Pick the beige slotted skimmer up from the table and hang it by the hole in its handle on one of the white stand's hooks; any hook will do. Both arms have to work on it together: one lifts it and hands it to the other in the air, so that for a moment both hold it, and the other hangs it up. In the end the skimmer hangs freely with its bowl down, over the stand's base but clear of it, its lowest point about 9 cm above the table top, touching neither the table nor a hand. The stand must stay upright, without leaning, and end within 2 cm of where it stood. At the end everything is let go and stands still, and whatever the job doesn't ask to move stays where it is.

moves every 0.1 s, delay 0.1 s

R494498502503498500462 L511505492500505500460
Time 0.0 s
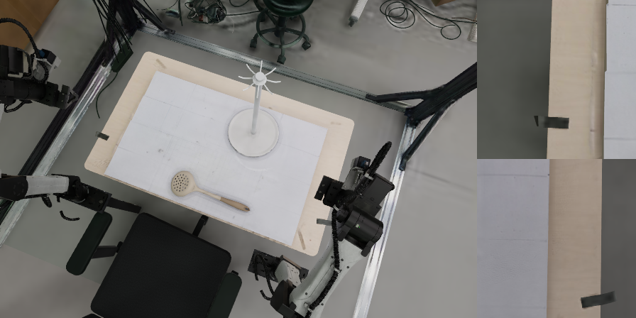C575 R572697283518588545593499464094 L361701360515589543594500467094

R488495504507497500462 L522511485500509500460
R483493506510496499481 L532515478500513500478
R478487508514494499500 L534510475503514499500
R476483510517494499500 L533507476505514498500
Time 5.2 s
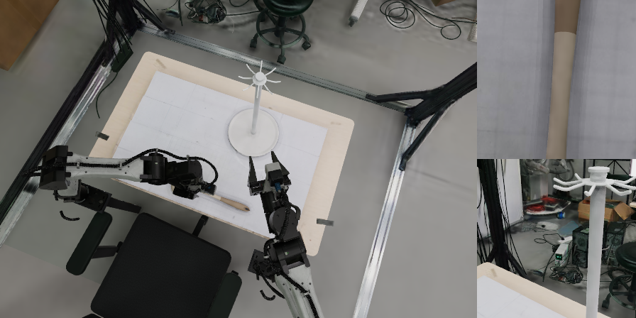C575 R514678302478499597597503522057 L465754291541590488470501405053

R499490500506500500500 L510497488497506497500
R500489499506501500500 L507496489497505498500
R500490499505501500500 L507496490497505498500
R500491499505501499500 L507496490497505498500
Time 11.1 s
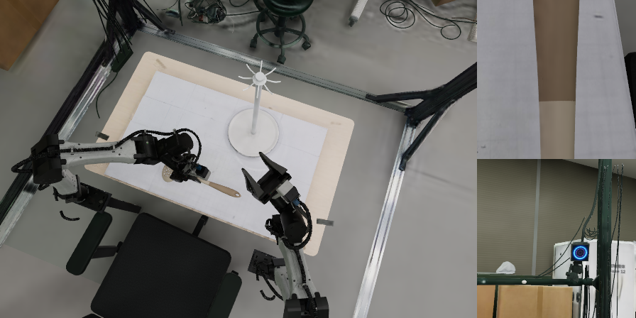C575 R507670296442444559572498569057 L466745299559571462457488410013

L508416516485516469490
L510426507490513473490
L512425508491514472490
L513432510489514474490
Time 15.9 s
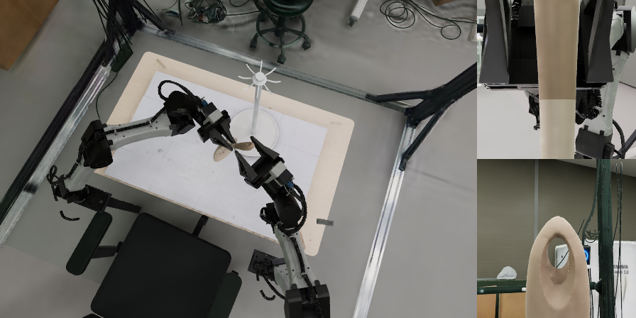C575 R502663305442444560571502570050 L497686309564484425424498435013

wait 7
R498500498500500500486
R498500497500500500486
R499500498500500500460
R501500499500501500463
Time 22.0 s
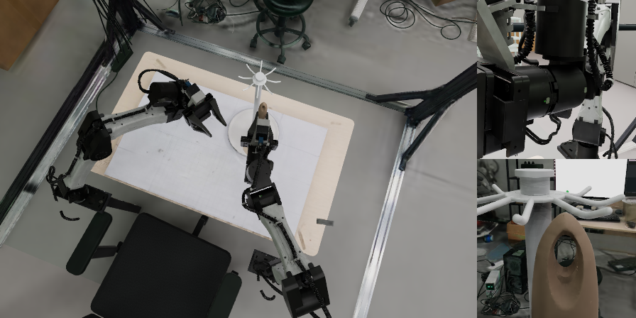C575 R516683335512490599599500488023 L485685322563484424423498436049

R495495502
R496497501
R498498501
R499498500
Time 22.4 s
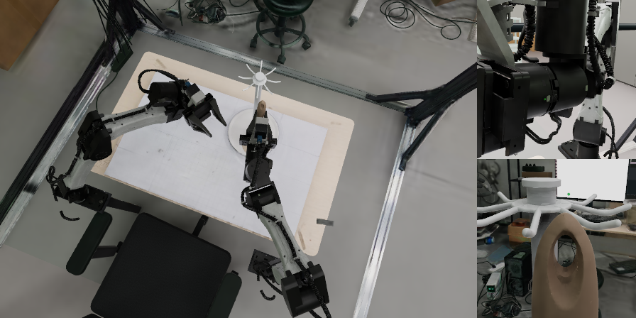C575 R515682336511489599599500489023 L485685322563484424423498436049

R499497500
R499497500
R499497500
R499498500
R499498500
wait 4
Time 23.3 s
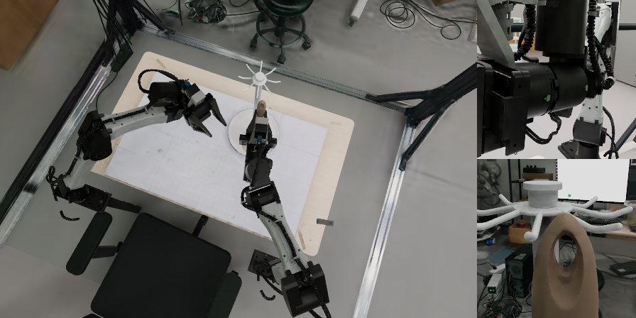C575 R515682336511488599599500489023 L485685322563484424423498436049

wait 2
R498500501
R495501502
R492501502
R494501501
R499500502
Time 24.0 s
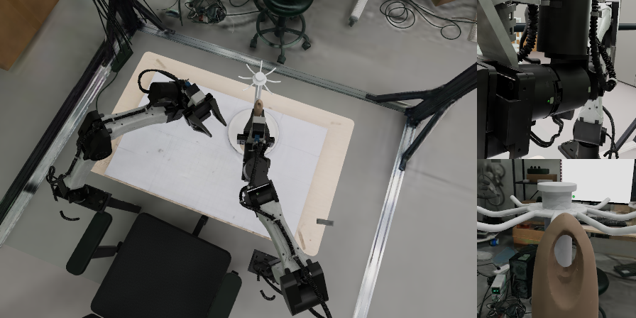C575 R512682337509488599600500491023 L485685322563484424423498436049

R504500502
R505500502
R505501501
R506500500
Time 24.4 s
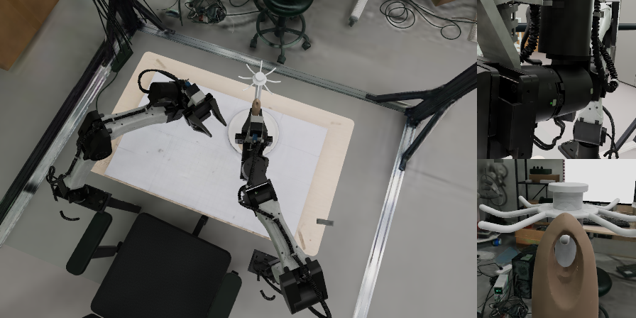C575 R511682337509488599600500491023 L485685322563484424423498436049

R506500500
R506500500
R505500500
R504500500
R503500500
R503500500
R502500500
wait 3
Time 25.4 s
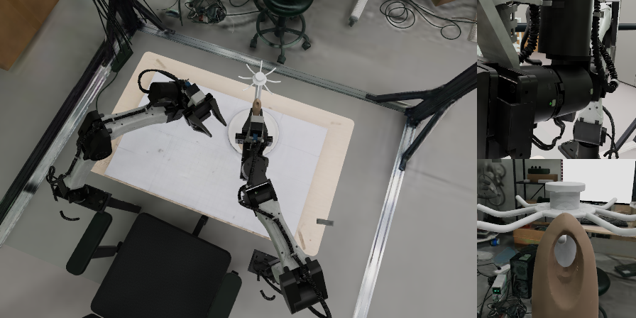C575 R512682337509488599600500491023 L485685322563484424423498436049

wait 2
R500499501
R499499502
R499499503500500501490
R498501505500500503490
R498503505500500505490
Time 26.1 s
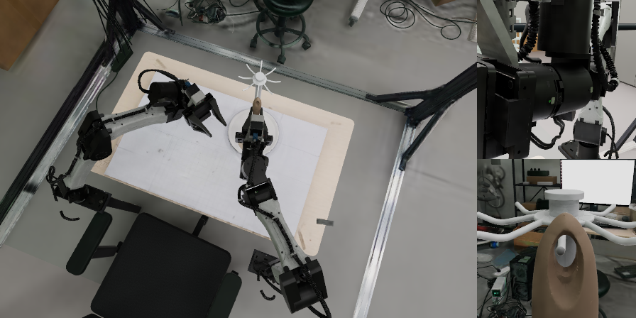C575 R512681338510487599600501490023 L485685322563484424423498436049

R498503505500499506490
R498502504500499507490
R498500503501498508490
R498500502501499507490
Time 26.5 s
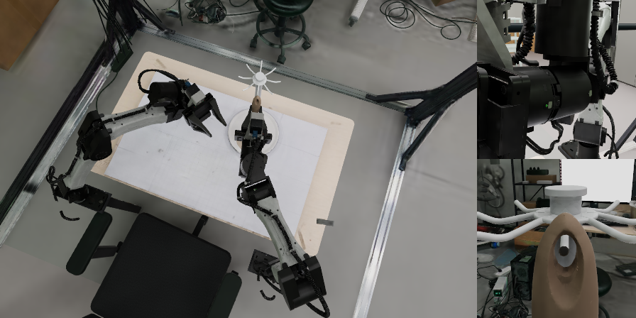C575 R511681339510488599599503490023 L485685322563484424423498436049

R499501501500499505490
R499502501500499504490
R499501501500499503490
R499502501500499503490
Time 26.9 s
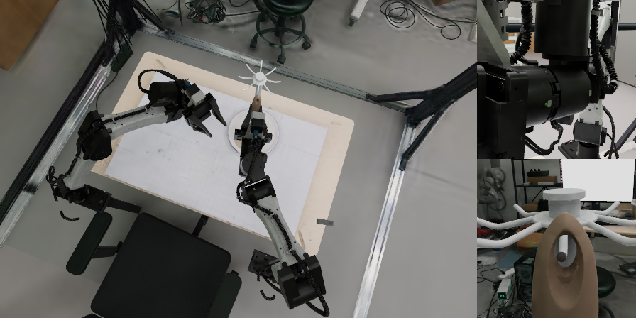C575 R511681340510488599599506490023 L485685322563484424423498436049

R499502501
hold
hold
hold
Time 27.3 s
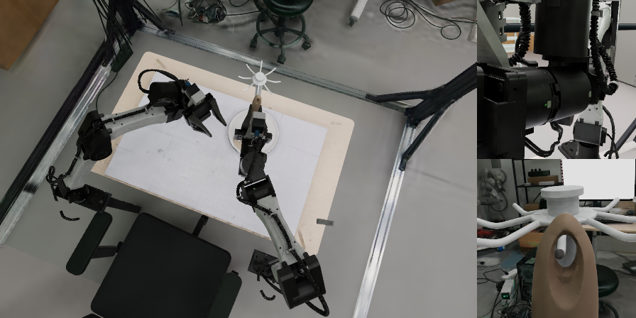C575 R511682340510488599599508491023 L485685322563484424423498436049

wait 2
R499500502
R499501504
R501502506500501498490
R503502507500501497490
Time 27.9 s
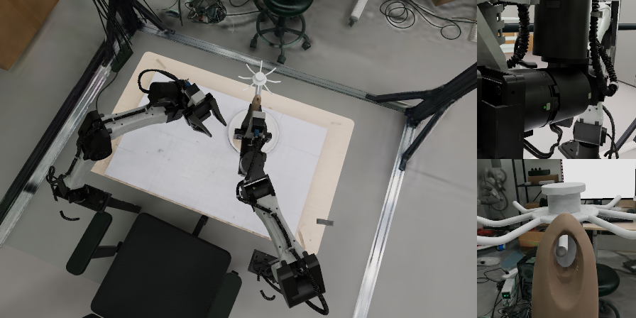C575 R511682341510488599599508491023 L485685322563484424423498436049

R505502507500501496490
R506500507500501494490
R504500506500501493490
R502499506500500492490
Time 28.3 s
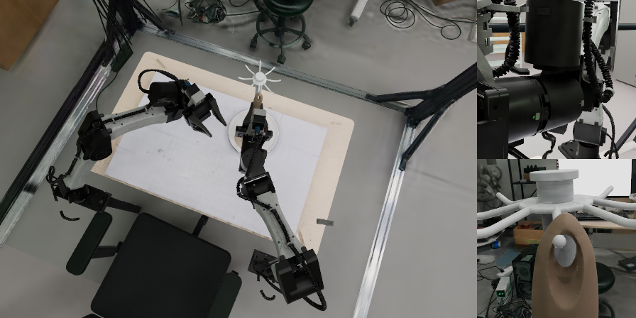C575 R513684343512489599599507489023 L485685322563484424423498436049

R500499504500499493490
R500498502500499494490
R499498501500499496490
R498498501500499496490
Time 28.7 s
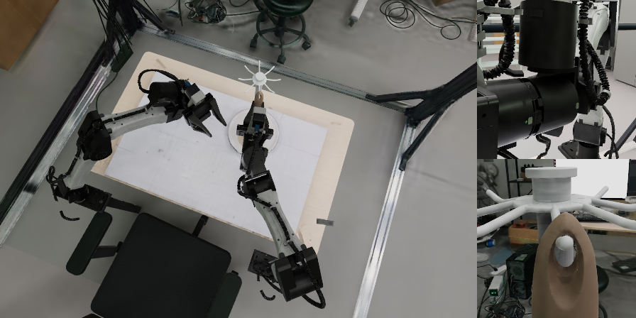C575 R513684344513489599599503488023 L485685322563484424423498436049

R498498501501499496490
R498498501500499496490
R499499501500499497490
hold
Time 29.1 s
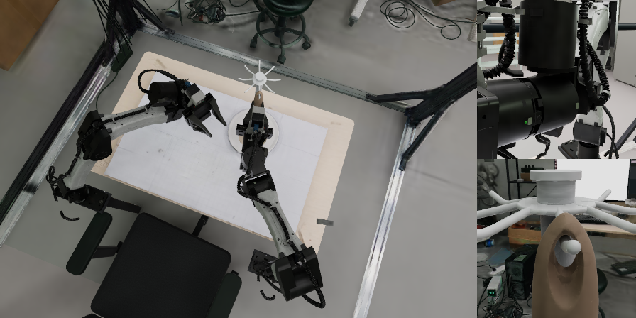C575 R513684344512488599599501488023 L485685322563484424423498436049

hold
hold
hold
hold
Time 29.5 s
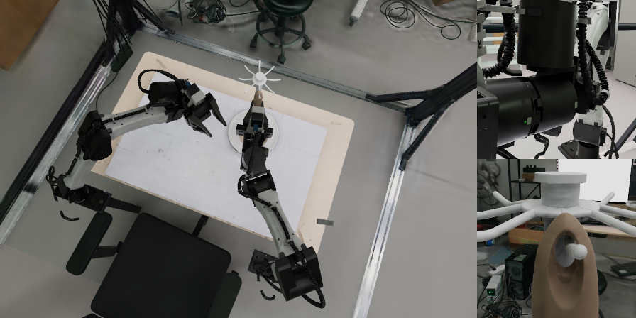C575 R513684344511488599599500489023 L485685322563484424423498436049

hold
R500501499
R500502499
R500502500500500501526
R500502499500500501526
R500502499500500500521
R500504500
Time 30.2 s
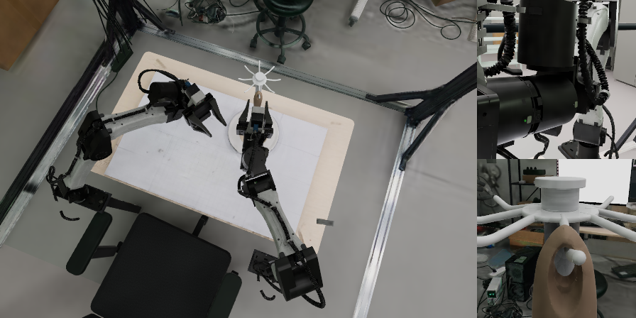C575 R513683344511487599599500489047 L485685322563484424423498436049

R500505500
R500505500
R498504488
R497502479
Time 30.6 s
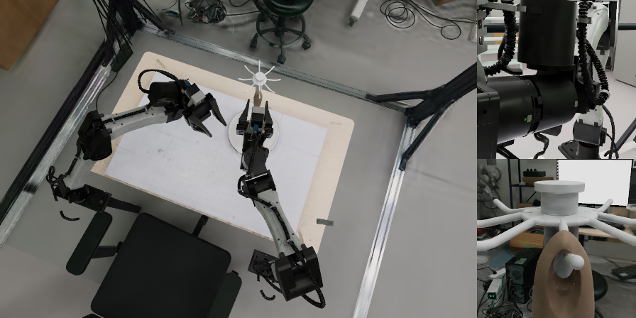C575 R513683344511487598599501489047 L485685322563484424423498436049

R498502476
R498497472
R498497473
R499501476
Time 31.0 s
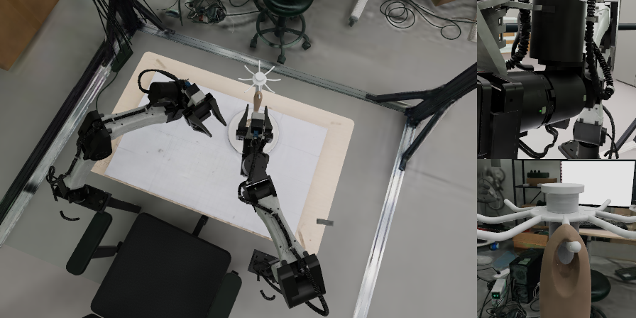C575 R512682339509486599600501491047 L485685322563484424423498436049

R500505479497502499500
R501507482496502499500
R502509483496502499500
R502508484496503499500
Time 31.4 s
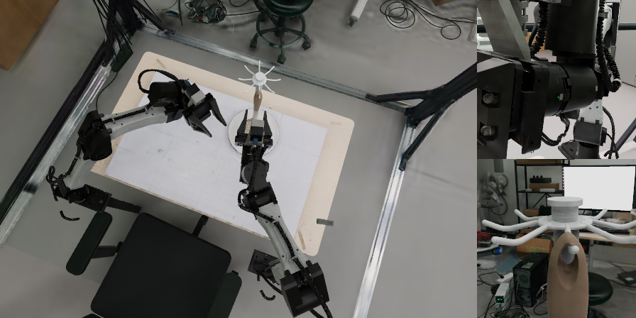C575 R511680334509484598600502491047 L485685322563484424423498436049

R501509484495503498500
R501509485495502498500
R502510488495502498500
R503511490495502498500
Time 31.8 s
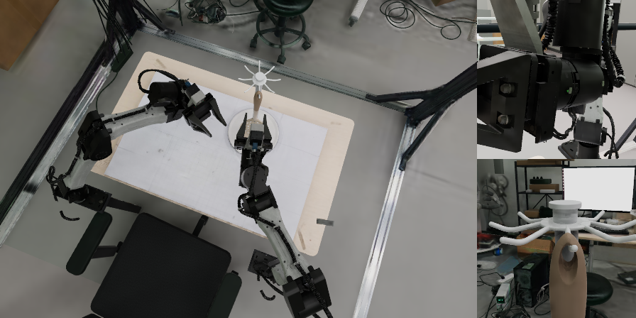C575 R511679331509484598600502491047 L485685322563484424423498436049

R502512493495503498500
R502513493495502498500
R502512493495502498500
R501512493495502498500
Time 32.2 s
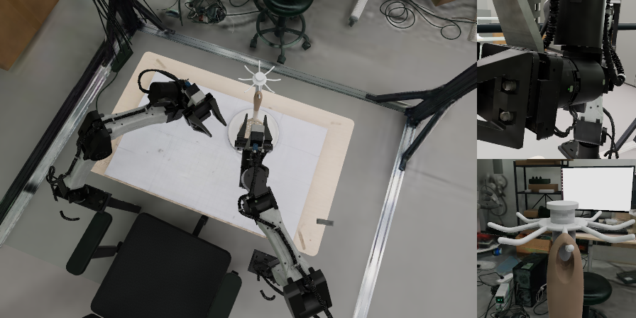C575 R511679331509485598600502491047 L485685322563484424423498436049

R501508494496502498500
R501505497
R502503499
R501502500
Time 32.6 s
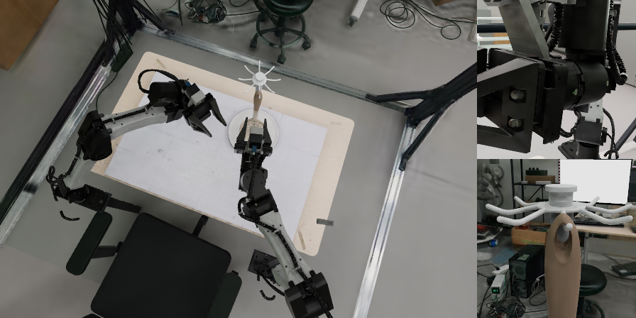C575 R512681329511488599599500489047 L485685322563484424423498436049

hold
hold
hold
hold
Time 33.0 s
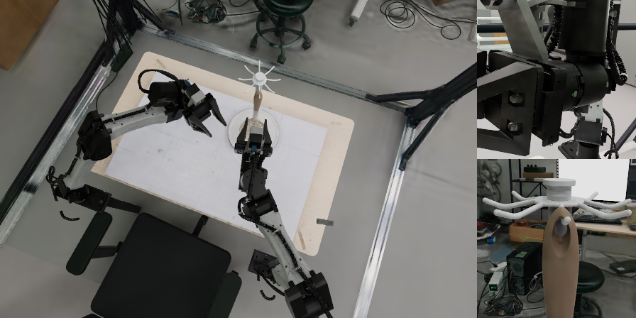C575 R512682329511489599599500489047 L485685322563484424423498436049

hold
hold
hold
hold
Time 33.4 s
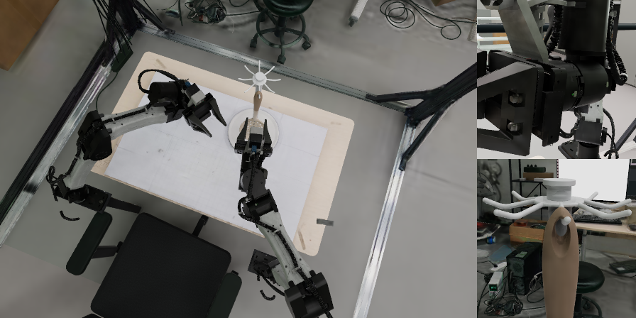C575 R512682329511489599599500489047 L485685322563484424423498436049

hold
hold
hold
hold
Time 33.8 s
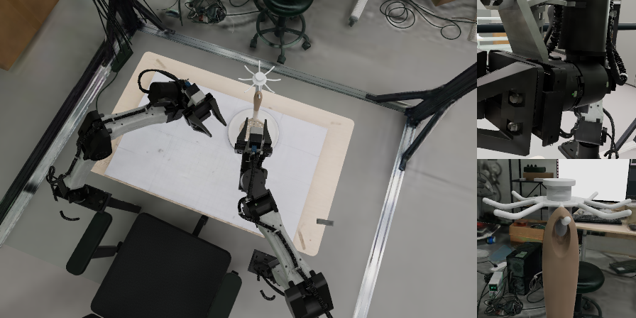C575 R512682329511489599599500489047 L485685322563484424423498436049

hold
hold
hold
hold
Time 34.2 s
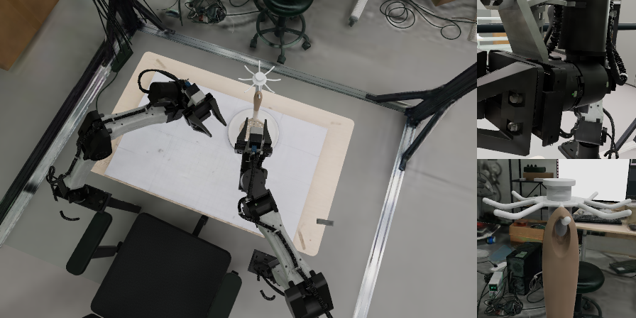C575 R512682329511489599599500489047 L485685322563484424423498436049

done
